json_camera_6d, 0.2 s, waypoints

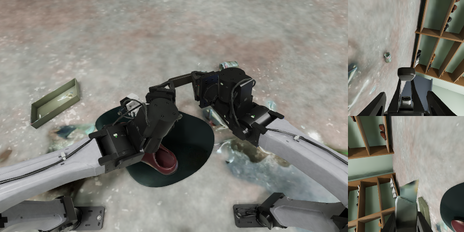R 68 -120 588, -42 -59 69, 6 74 67, 28. L -12 -66 533, 25 -66 71, -6 -74 -67, 57. Camera 724, 2 -48 -88
{"right": {"position": [0.068, -0.120, 0.588], "rotation": [0.904, -0.322, 0.282, 0.057, 0.744, 0.666], "gripper": 0.028}, "left": {"position": [-0.012, -0.066, 0.533], "rotation": [-0.965, -0.125, 0.231, -0.063, -0.742, -0.667], "gripper": 0.057}}

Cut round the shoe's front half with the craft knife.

{"right": {"position": [0.067, -0.120, 0.588], "rotation": [0.902, -0.326, 0.282, 0.058, 0.740, 0.670], "gripper": 0.000}, "left": {"position": [-0.012, -0.066, 0.533], "rotation": [-0.965, -0.125, 0.231, -0.063, -0.742, -0.667], "gripper": 0.056}}
